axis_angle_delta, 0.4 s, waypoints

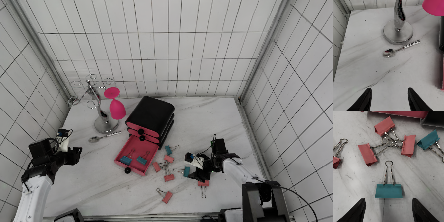R 235 -181 52, 17 64 -75, 97 -25 1, 67. L 294 359 156, 75 -7 -65, -8 -100 0, 54. Camera -115 -57 901, 65 -1 -76, -1 -100 0

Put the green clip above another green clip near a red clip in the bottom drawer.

right position: 0.1 1.1 -4.6; rotation: -0.48 0.55 -0.69 2.4; gripper: 6.7
left position: 0.0 0.0 0.0; gripper: 5.5
